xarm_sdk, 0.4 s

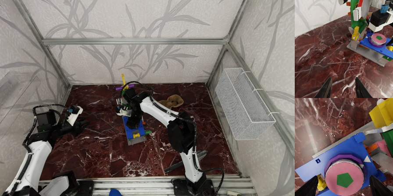R 329 10 120, 7 25 -97, 97 -25 1, 87. L 286 254 201, 66 -56 -50, -65 -76 1, 38. Camera -121 -72 892, 63 0 -78, -1 -100 0
right.set_servo_cartesian([328.5, 9.7, 119.8, 179.6, -15.1, 75.8])
right.set_gripper_position(784)
left.set_servo_cartesian([286.0, 253.5, 200.7, 179.3, -59.7, -39.6])
left.set_gripper_position(348)

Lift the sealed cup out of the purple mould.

right.set_servo_cartesian([329.5, 9.9, 115.6, 179.6, -15.0, 75.6])
right.set_gripper_position(783)
left.set_servo_cartesian([286.0, 253.6, 200.8, 179.4, -59.7, -39.6])
left.set_gripper_position(346)
